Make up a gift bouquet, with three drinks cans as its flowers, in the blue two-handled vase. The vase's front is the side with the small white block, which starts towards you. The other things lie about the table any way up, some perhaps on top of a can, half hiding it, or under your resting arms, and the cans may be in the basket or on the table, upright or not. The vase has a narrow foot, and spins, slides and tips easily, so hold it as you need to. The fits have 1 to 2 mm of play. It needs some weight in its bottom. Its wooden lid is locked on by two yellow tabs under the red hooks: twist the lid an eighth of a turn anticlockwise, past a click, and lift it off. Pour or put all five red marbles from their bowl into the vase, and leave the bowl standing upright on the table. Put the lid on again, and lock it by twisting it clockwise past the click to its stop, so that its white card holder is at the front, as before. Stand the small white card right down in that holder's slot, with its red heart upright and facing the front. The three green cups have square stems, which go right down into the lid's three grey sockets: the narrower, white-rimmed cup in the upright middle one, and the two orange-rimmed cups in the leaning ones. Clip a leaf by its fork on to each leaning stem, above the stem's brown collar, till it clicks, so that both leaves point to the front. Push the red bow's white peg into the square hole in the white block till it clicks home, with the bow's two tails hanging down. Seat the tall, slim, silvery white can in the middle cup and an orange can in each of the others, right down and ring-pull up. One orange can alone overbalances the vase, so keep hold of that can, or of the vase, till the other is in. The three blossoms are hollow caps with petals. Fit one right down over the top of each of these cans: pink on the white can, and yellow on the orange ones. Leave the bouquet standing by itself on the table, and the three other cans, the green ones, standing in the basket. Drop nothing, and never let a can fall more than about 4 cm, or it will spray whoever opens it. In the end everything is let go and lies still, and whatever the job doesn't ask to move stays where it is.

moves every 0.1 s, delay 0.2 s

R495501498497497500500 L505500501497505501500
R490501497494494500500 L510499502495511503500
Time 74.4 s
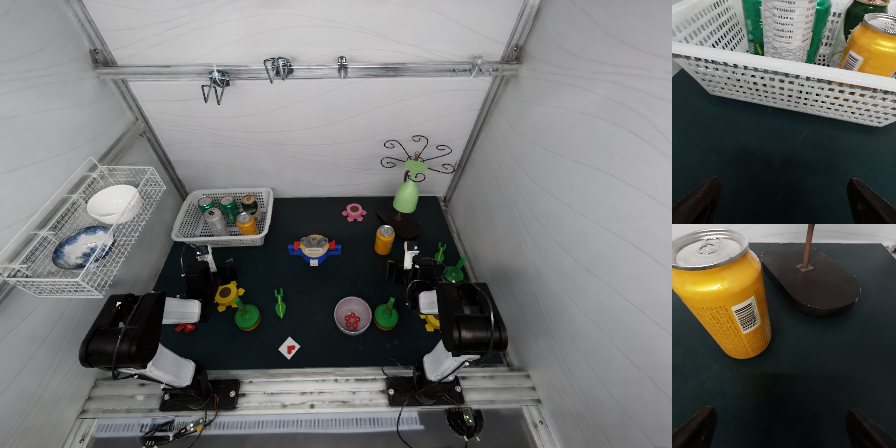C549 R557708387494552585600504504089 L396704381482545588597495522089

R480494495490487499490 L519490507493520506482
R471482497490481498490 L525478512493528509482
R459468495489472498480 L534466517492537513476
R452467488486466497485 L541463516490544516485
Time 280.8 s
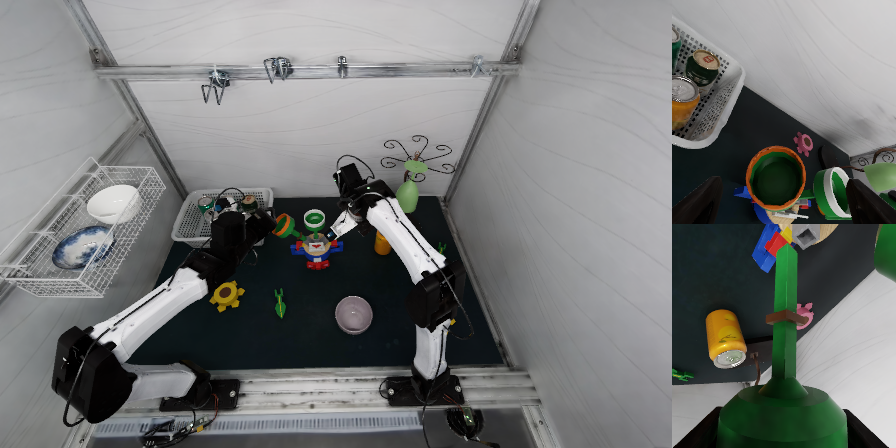C549 R516661397505582558437458565075 L444651390520543588582443509088

R492510507503503500490 L511525484465547504500
R494510505 L514523482470543498500
R496511504 L516521483475538493500
R499511504 L518521487481530492500
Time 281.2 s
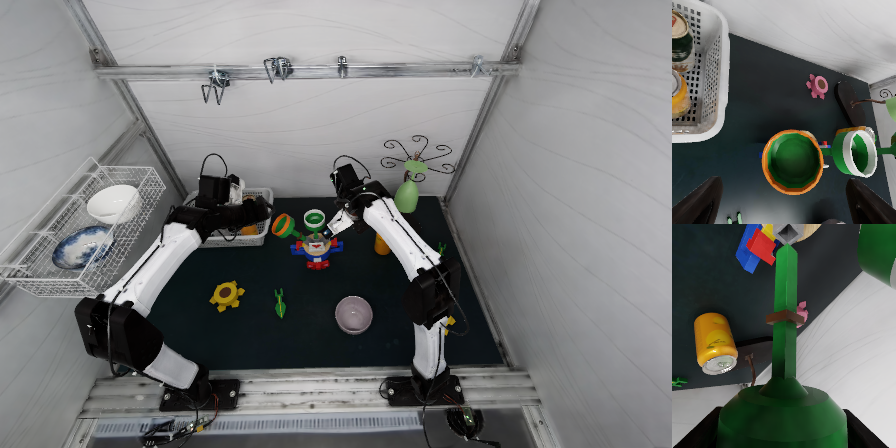C549 R513661399505580560439455565075 L443654393546568557586449492088

R499511504 L518519493486523492500
R499511504 L517517496491515495500
R499511503 L515514500495509497500
R499510503 L511511500498504499500
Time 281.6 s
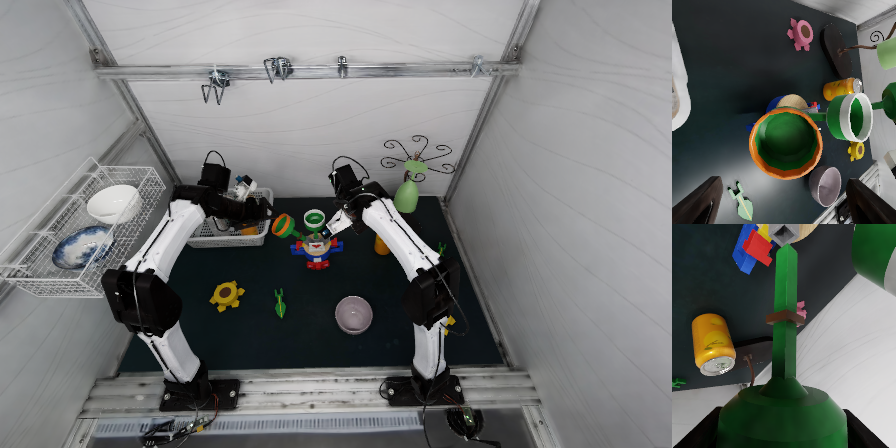C549 R513661399505579560439455565075 L448660392563571532578440481088

R499506502 L509508502
R500502501 L507508503
L507508502
L506508502
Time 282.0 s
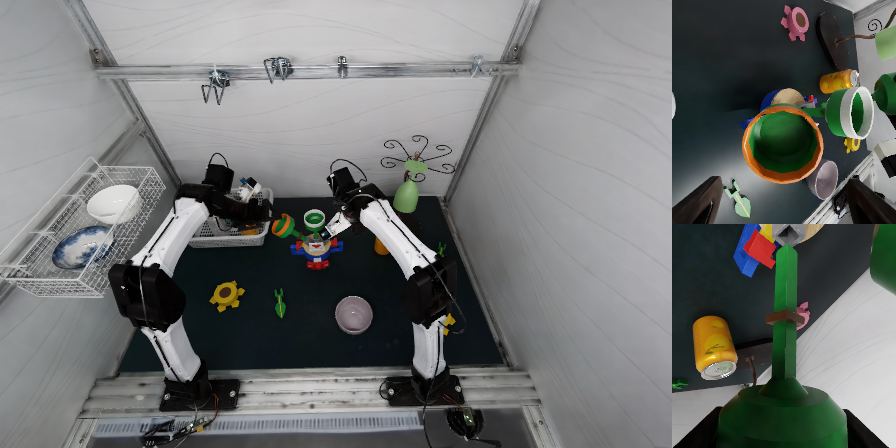C549 R513664400507580560439456566075 L448661392564571530577439480088

L505508502
L505508502
L505508502
L504507502
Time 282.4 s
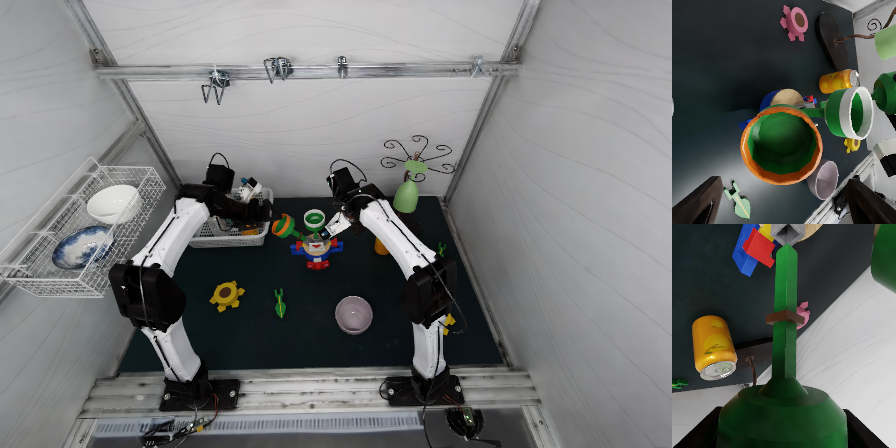C549 R513664400507580560439456566075 L449661392564571530577439480088

L503506502
L501505502
L500502501
hold
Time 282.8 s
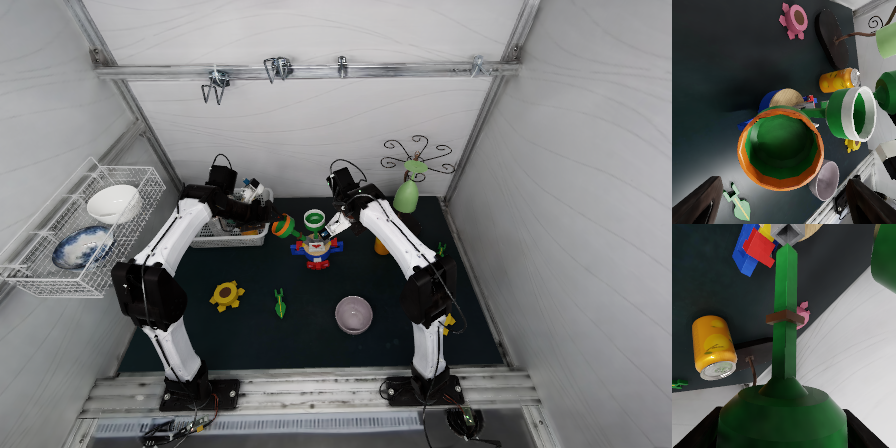C549 R513664400507580560439456566075 L450663392564571529577439479088

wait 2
L501501501
L502502502500501498500
L503506502
L504509502
L505508502
L506505502
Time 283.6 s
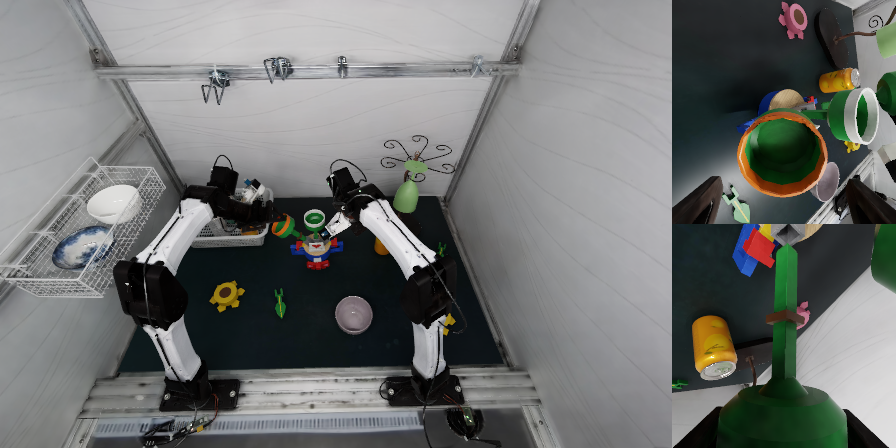C549 R513664400507580560439456566075 L450664393565570528576438479088

L505501502
L502501501
hold
hold
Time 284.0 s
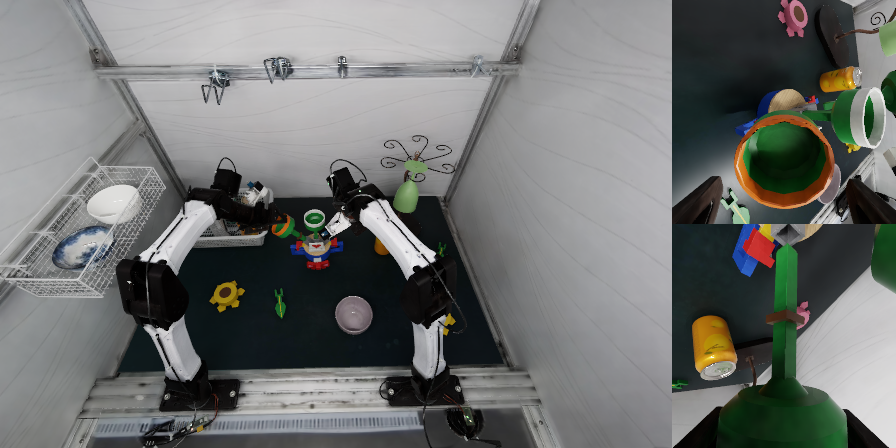C549 R513664400507580560439456566075 L452666393566570528575438478088

hold
L500500500
L501501501499500499500
L502502501
L505504503
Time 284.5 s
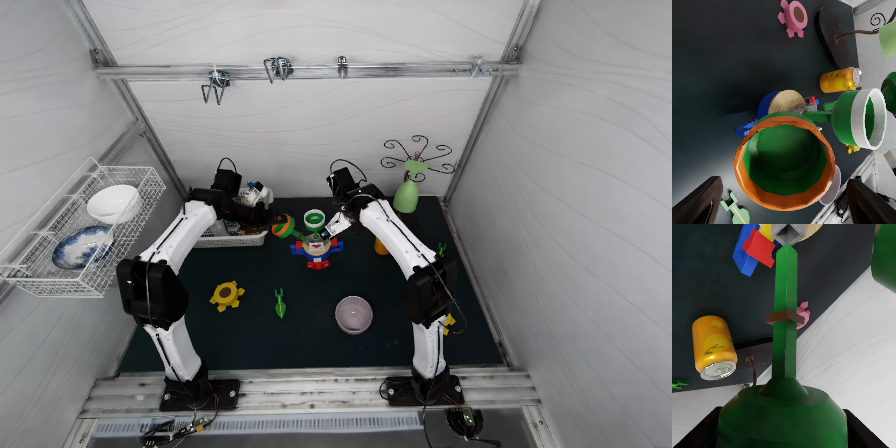C549 R513664400507580560439456566075 L452666393566570528575438479088

L507505505501499499500
L510507506
L510508506
L508506506
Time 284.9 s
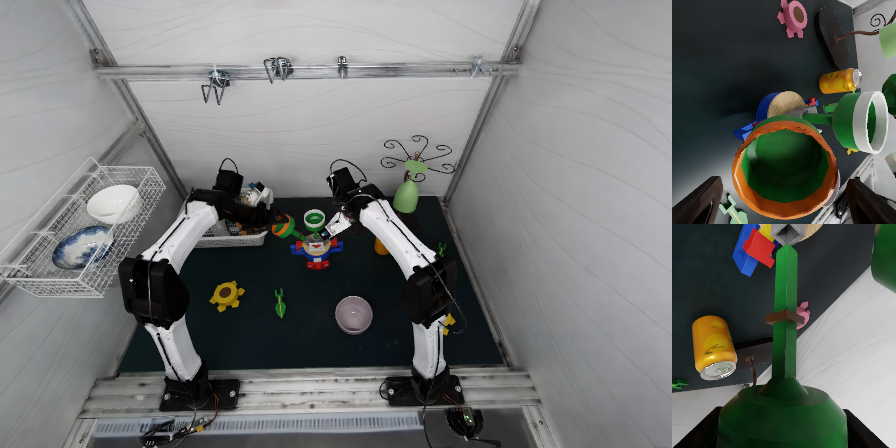C549 R513664400507580560439456566075 L454668394566569528575437479088

L506507506
L505508504
L505508504500500501500
L504507503
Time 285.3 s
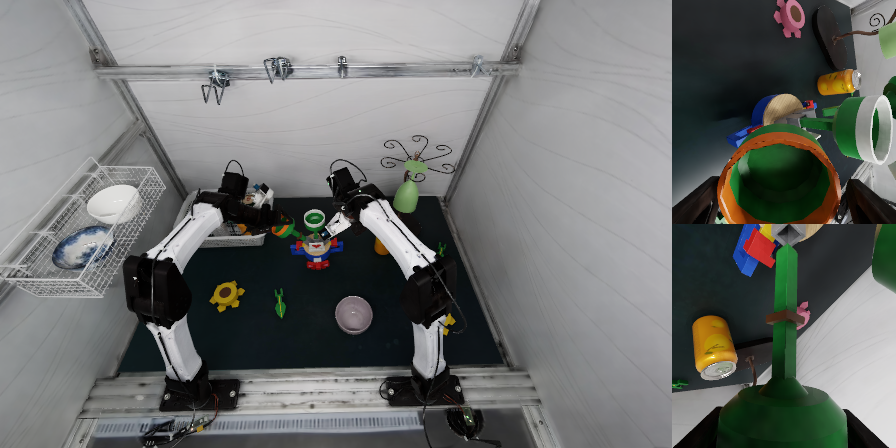C549 R513664400507580560439456566075 L456670395567568528574436479088

L503506504
L503504504
L501503504
L500503503
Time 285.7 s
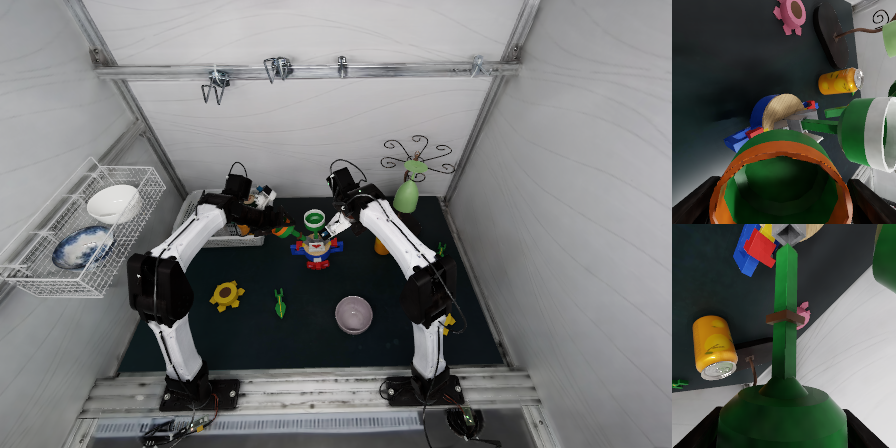C549 R513664400508580560439456566075 L458671395568569527574436478088

L499503502
L499503502
L499503502
L499503502
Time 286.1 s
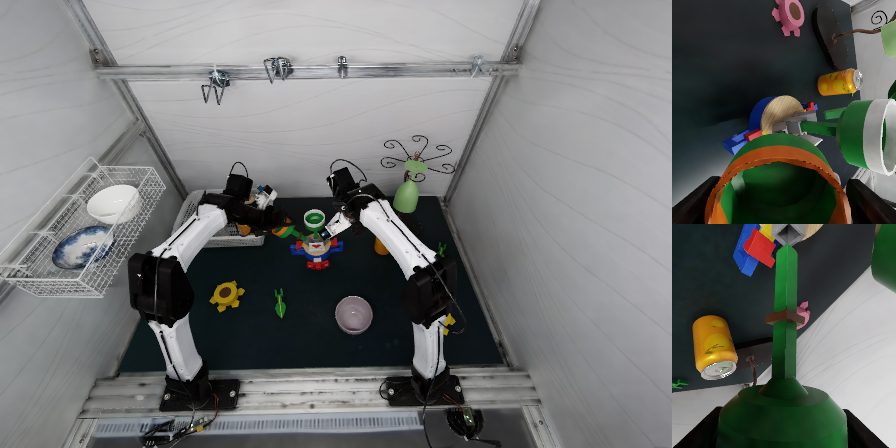C549 R513664400507580560439456566075 L458671396568568527574436478088

L499503502500499502460
L499502501500499502460
L499501501500499501460
L499501501500500501460
L499501501500500501460
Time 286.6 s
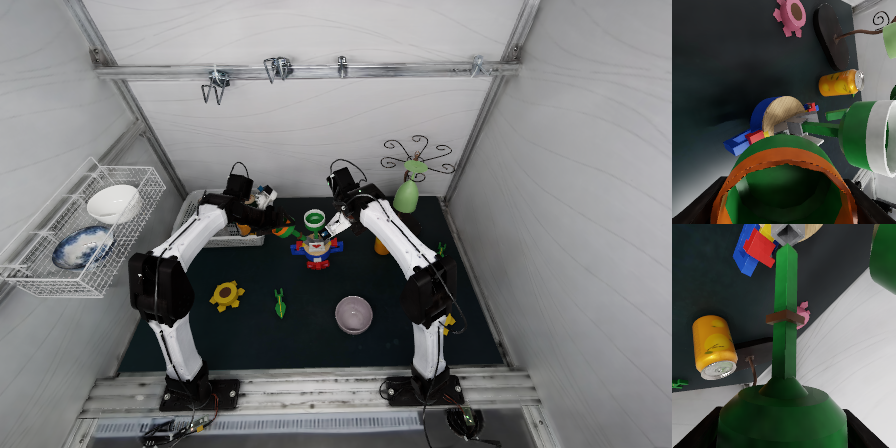C549 R513664400507580560439456566075 L458672396567569528574436479075

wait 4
R499501501
R498502501
R497503501499499500490
R496505502
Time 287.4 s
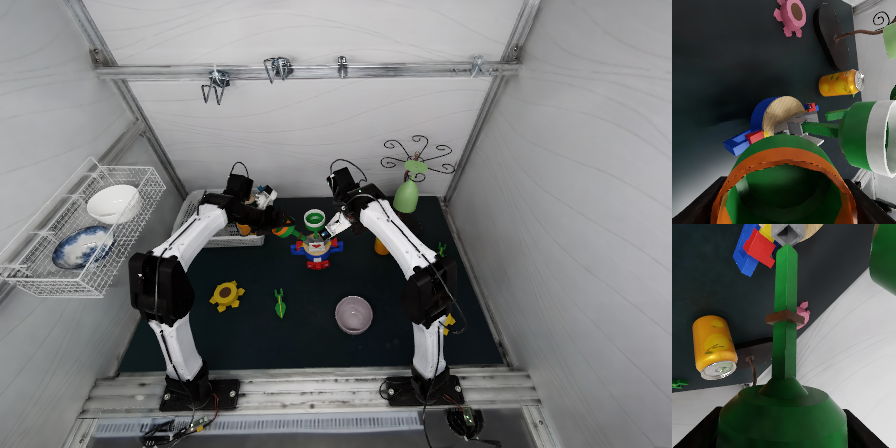C549 R513664400507580560439456566075 L458672396567569527574436479075

R496506502
R495506503
R495507503
R494508504499499499490
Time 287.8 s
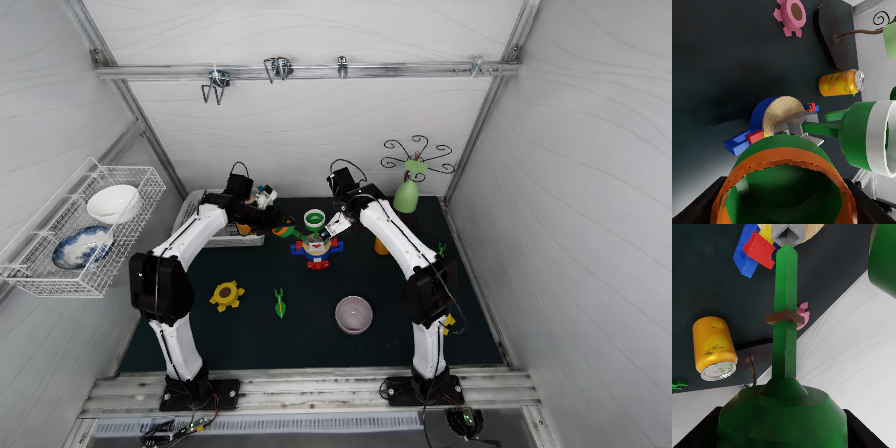C549 R513664400507580560439456566075 L458672396567569527574436478075

R494508504
R495508504
R495508504
R496508504
R496508504
R496508504
R496508504
R497507504
R498505504
R499500503
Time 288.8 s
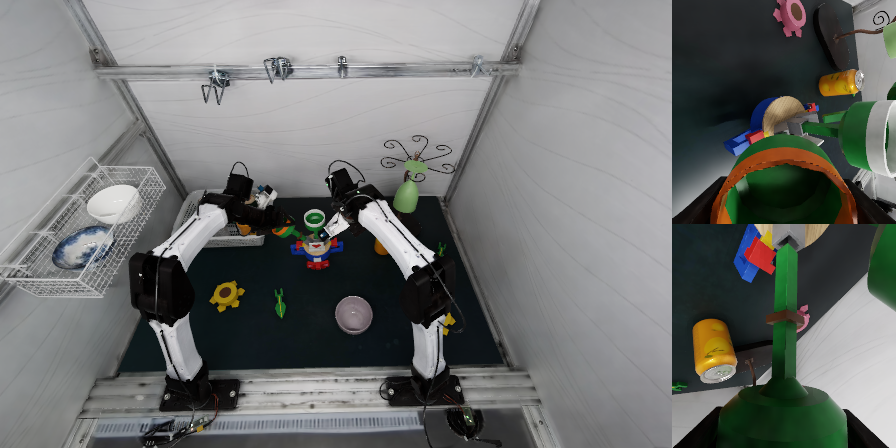C549 R512666400507581559438457566075 L458672396567569527574436478075

R499497503
R499496502
R499497502
R500498501
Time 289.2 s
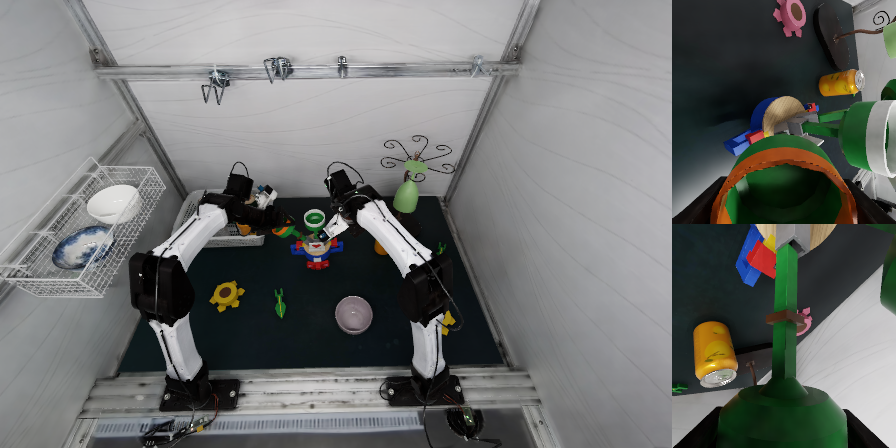C549 R512666400507581559438458566075 L458672396567569527574436478075

hold
hold
hold
R500500500
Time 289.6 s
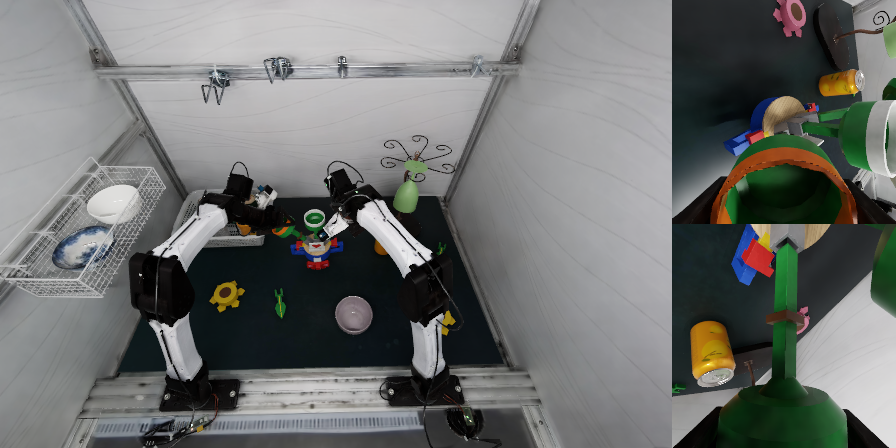C549 R511666401507580559438457566075 L458672396567569527574436478075

R499501500
R498502501499500499490
R497503501
R497506500
R497508498
R496510497
R494512497
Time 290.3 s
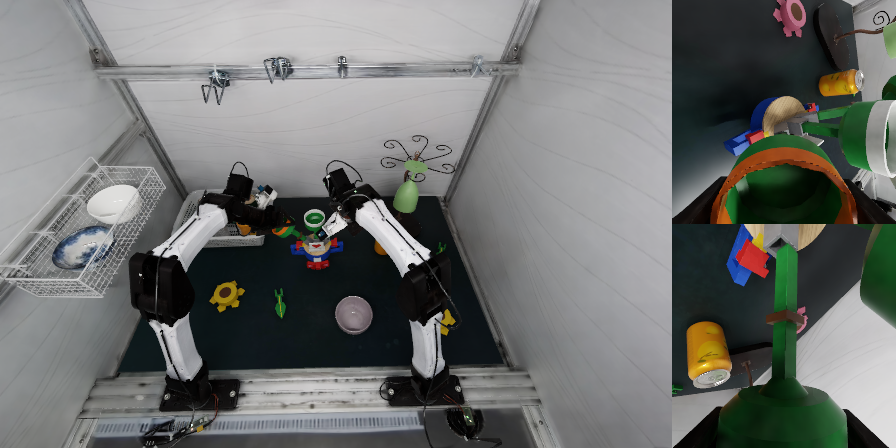C549 R510666401507580560438456565075 L458672396567569527574436478075

R494514497
R493516497
R492519497
R492519496497500501490
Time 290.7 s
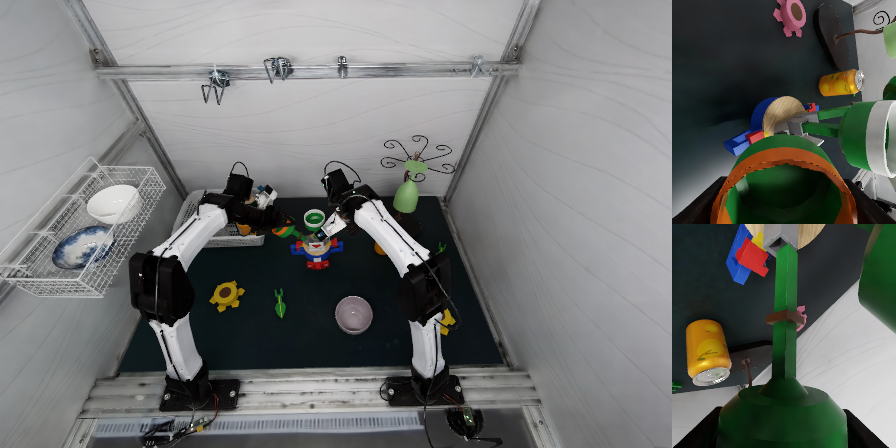C549 R510666401508579561438456565075 L458672396567569527574436478075

R500500500500500500490
R500500500500500500490
hold
R499501499
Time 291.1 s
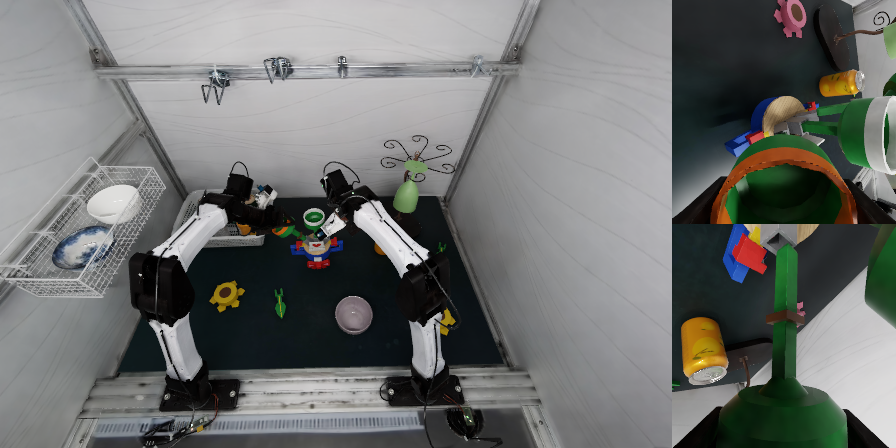C549 R510666402509578562438455564075 L458672396567569528574437478075

R499501499
R499501499
R499501499
R499501499
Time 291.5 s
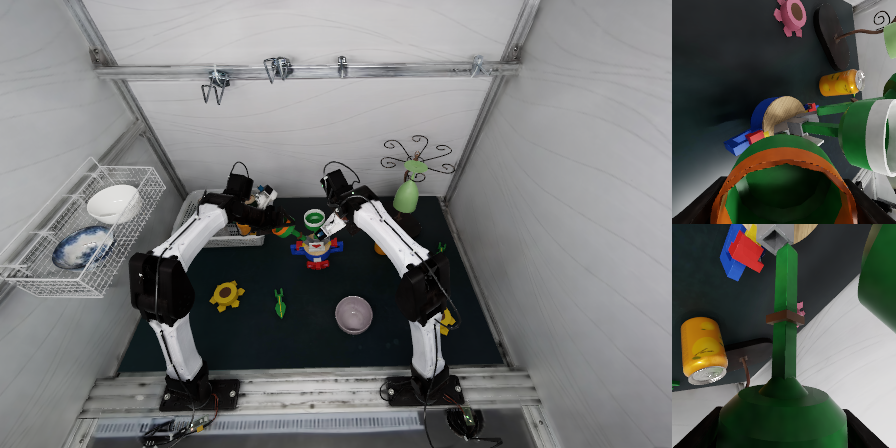C549 R510665402509578562438455564075 L458672396567569528574437478075

R499501499
R499502499
R500502499
R500502499
R501501498
R502500498
R502501497
R502501496
R503501495
R503501493
R503501492
R504502491
R504502490498500499490
R504502489
R504502489
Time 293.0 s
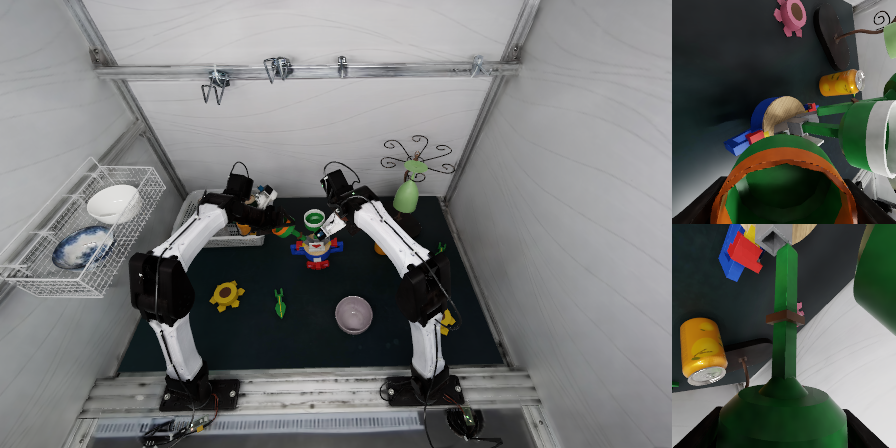C549 R510665402508577563438455564075 L458672396567569528574437478075

R504502489
R504502489
R504502489
R504502489
R503501491
R502499494
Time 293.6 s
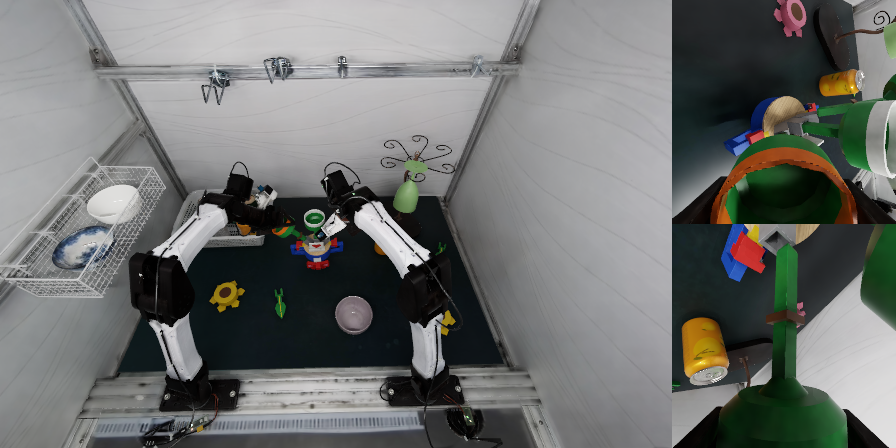C549 R511666401509578562438456565075 L458672396567569528574437478075

R501499496
R501498499
R502498500
R502498500
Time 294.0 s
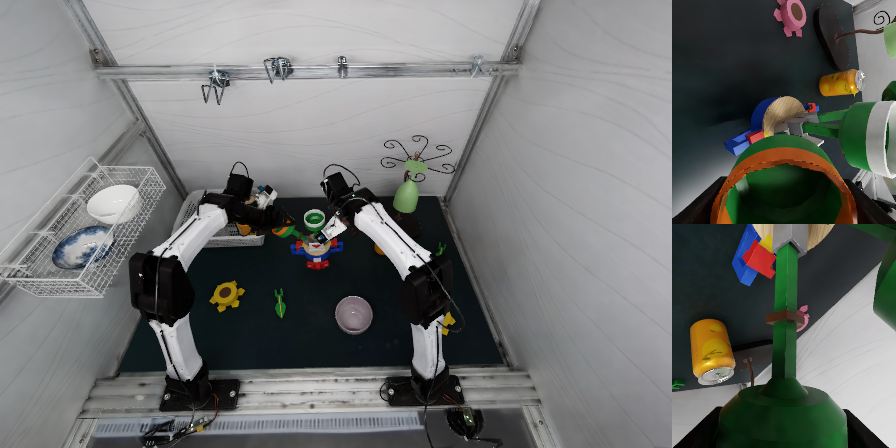C549 R511666399509579561437457565075 L458672396567569527574436478075

R501498500
R501498500
R501498500
R501498500
R501498500
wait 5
R500500502
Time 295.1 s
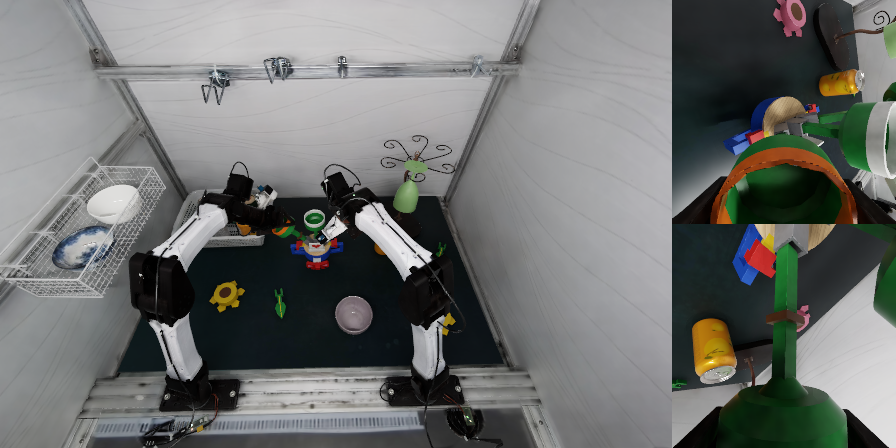C549 R511666399509579561437457565075 L458672396567569528574436478075

R500500502
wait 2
R500499502
R502498502
R501498502
R500497503501500501490
R500497503
R500497503
R500497503
R500497503
R500497503
R500497503
R499498503
R500499502
hold
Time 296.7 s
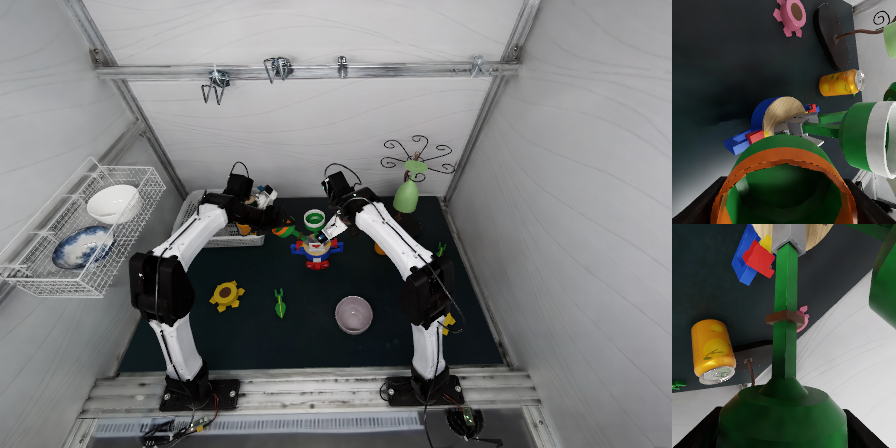C549 R511665399508579561438456565075 L458672396567569528574436478075

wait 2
R501501502
R501501502
R501502502
hold
R500502500
R500502500
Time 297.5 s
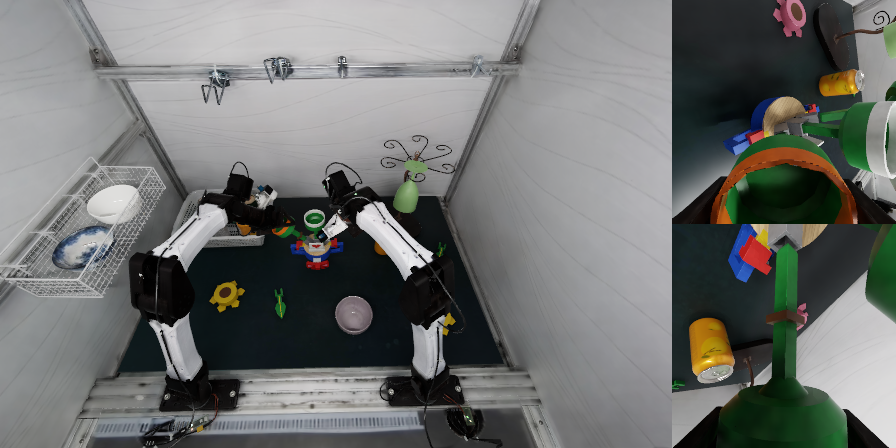C549 R511665400508578561438456565075 L458672396567569528574436478075

R500503500
R500503500
R500502500
R501503499
R501503499
R501503499
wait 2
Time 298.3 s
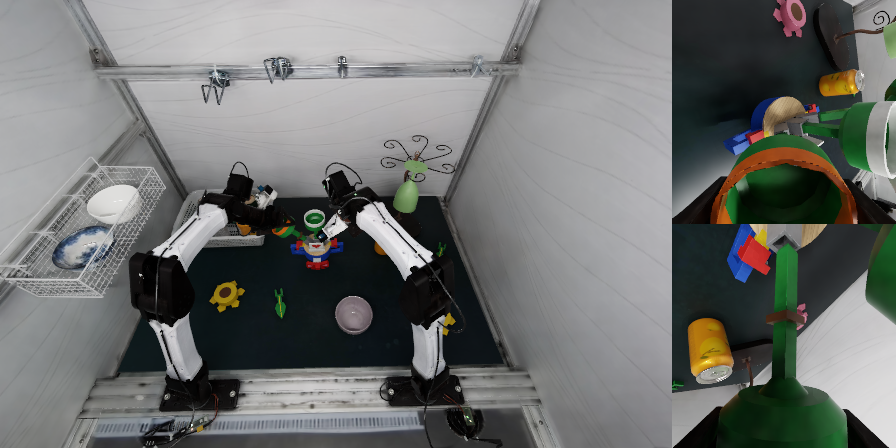C549 R511666400508579561438456565075 L458672396567569528574436478075

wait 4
R499499500
R498500500
R496501500
R495502500
R495504500500500499490
R495506500499500500490
R494508500
R492511499
R492511499
R491512499498500501490
R490514498
R491513499498500502490
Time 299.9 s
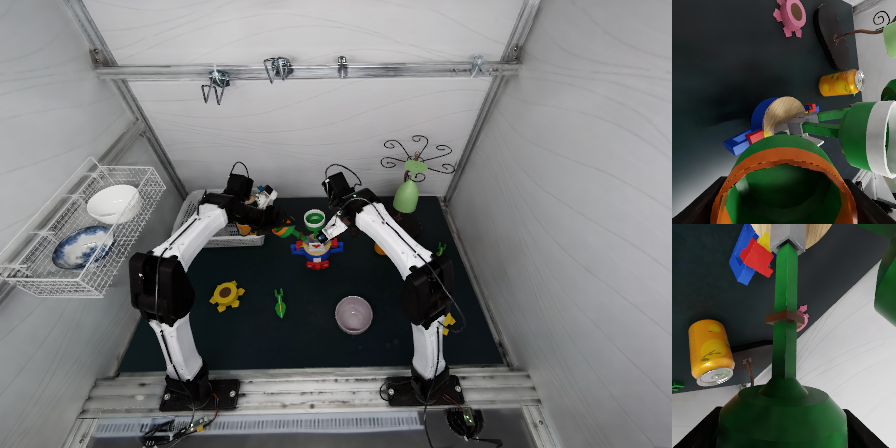C549 R511667400508579561437456565075 L458672396567569528574436478075

R491515499498500502490
R491515498498501503490
R492513498498501502490
R492512498
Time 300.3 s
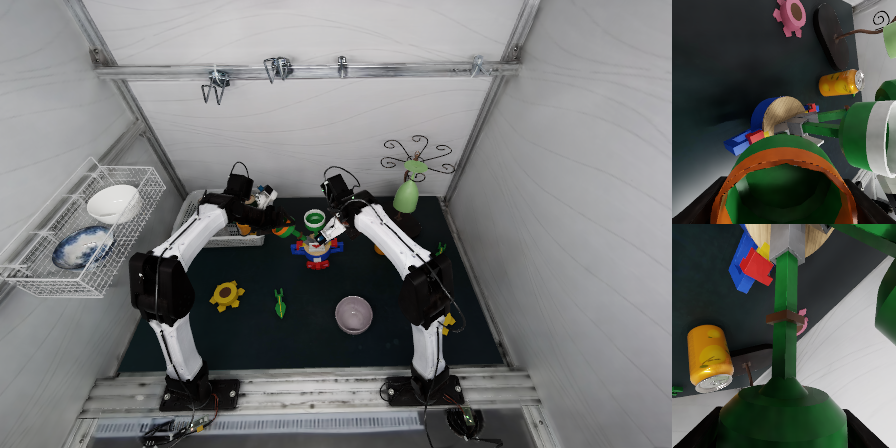C549 R509669400507579561438455564075 L458672396567569528574436478075

R493511498
R492512498
R491512498
R492512498
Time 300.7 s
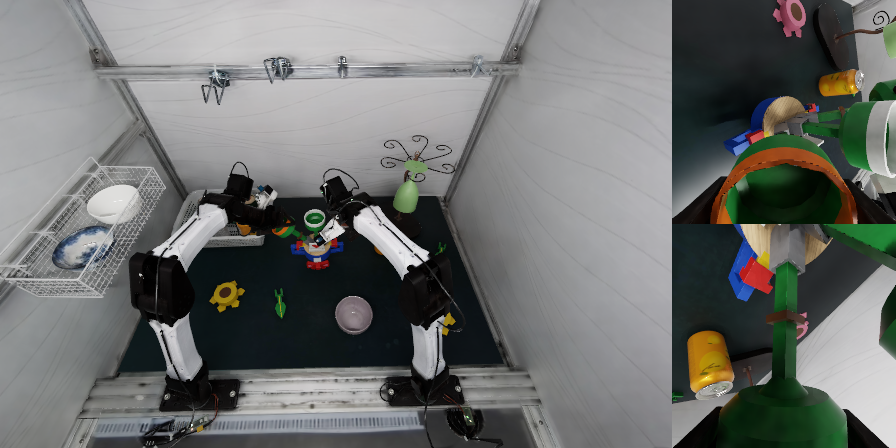C549 R508671400506579561438455565075 L458672396567569527574436478075

R492511498
R493511498
R494510498
R494510499
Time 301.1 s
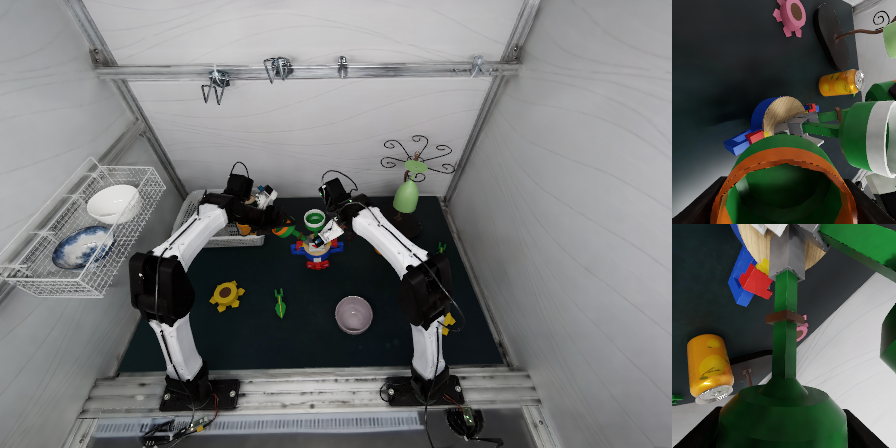C549 R508671400506579561439455565075 L458672396567569527574436478075

R494509499
R494509499
R495508499
R496507499
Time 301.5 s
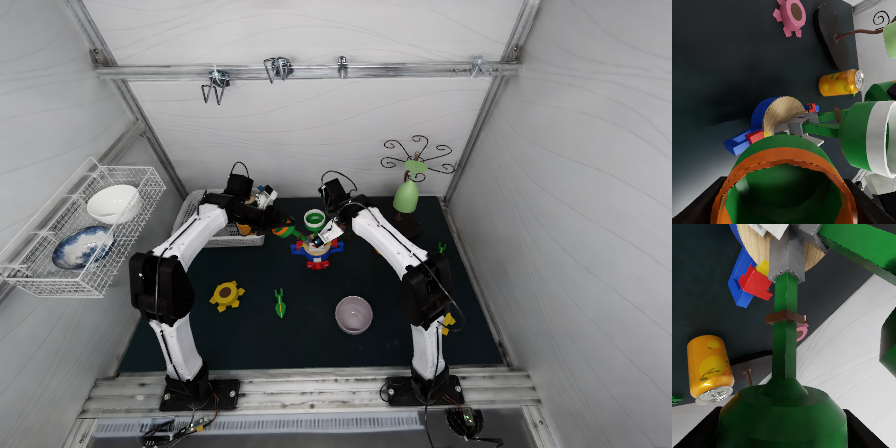C549 R507672399506579561439455565075 L458672396567569527574436478075

R498504499
R499503499
R499503499
R499503499
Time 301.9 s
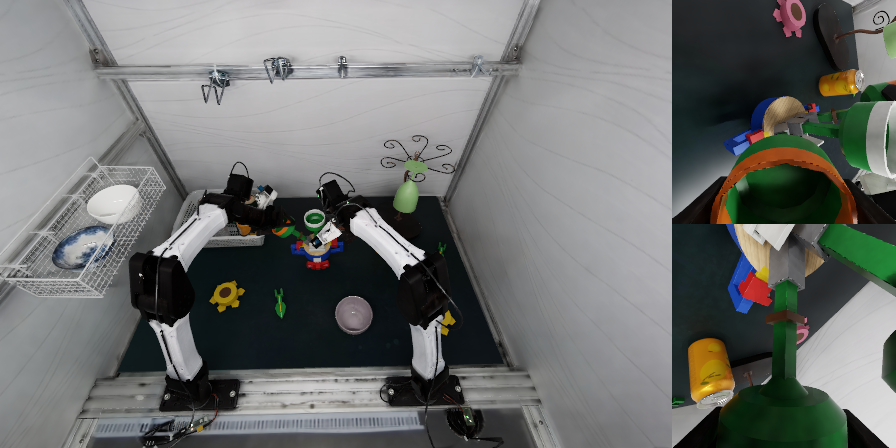C549 R507673399507579561439455566075 L458672396567569527574436478075

R499503499
R499503499
R499503499
R500500500500500500490
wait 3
R500500500500500500515
R500500500500500500515
R500500500500500500513
R501497500
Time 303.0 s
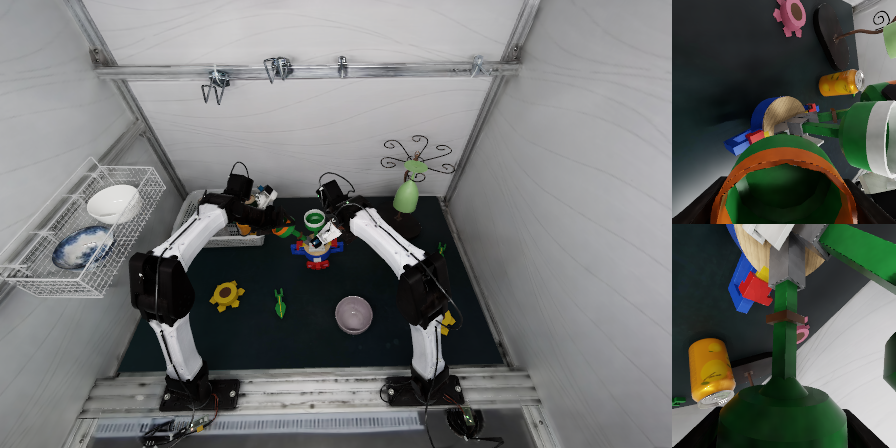C549 R506674399507580560439456566087 L458672396567569527574436478075

R503494500
R503494500
R503494500 L500500500500500500514
R503495500 L500500500500500500514
